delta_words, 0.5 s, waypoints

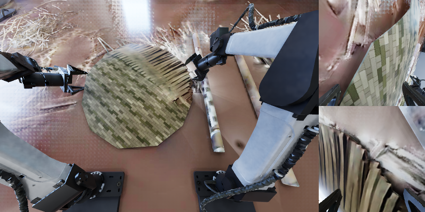R 177 409 420, -41 84 36, 62 55 -56, 93. L -409 401 345, 51 67 53, 47 -74 48, 93. Camera 451, 0 90 44, 100 0 0

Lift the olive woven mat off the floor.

R up 1 open 1 L right 13 down 3 near 2 tipnear 1 tipright 2 open 1
